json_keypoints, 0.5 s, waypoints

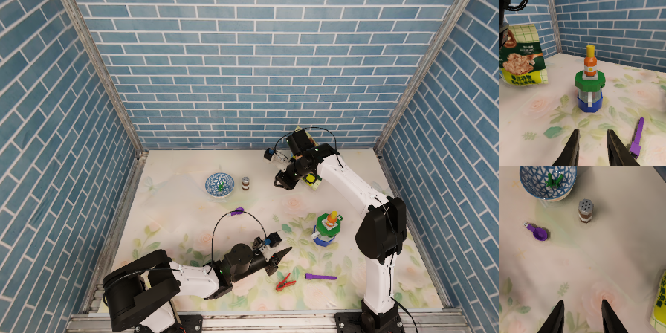R 429 -51 171, 27 40 -88, 83 -56 0, 35. L 198 -54 150, 47 -86 -17, -88 -48 0, 28. Camera -112 71 916, 63 -2 -77, -2 -100 1
{"right": {"points": [397.3, -99.5, 276.1, 406.4, -36.1, 171.0, 451.9, -66.5, 170.9]}, "left": {"points": [141.7, 50.3, 169.9, 177.3, -65.1, 149.6, 219.7, -41.9, 149.8]}}

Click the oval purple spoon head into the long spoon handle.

{"right": {"points": [394.6, -13.9, 156.8, 369.3, 58.8, 61.0, 420.7, 67.8, 68.8]}, "left": {"points": [114.7, 98.5, 161.3, 149.6, -16.9, 139.7, 193.0, 6.8, 139.8]}}
